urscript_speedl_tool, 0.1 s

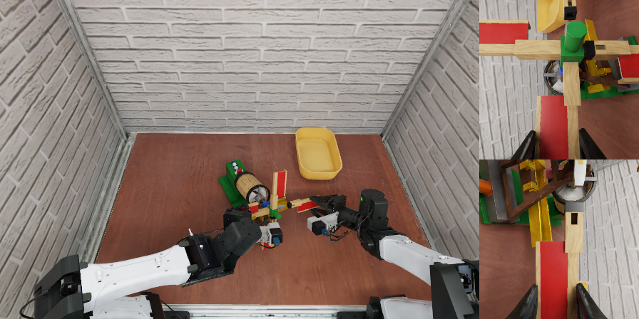R 236 764 444, -71 37 60, -5 -88 48, 39. L 17 695 374, 26 45 85, 1 88 -47, 40. Camera 901, 0 77 63, 100 0 0

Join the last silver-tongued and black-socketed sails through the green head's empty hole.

speedl(in_tool([0.023, -0.011, 0.006, -0.06, 0.07, 0.07]), a=5) # right
rq_move(160) # right
speedl(in_tool([0.000, 0.000, 0.000, 0.00, 0.00, 0.00]), a=5) # left
rq_move(160) # left
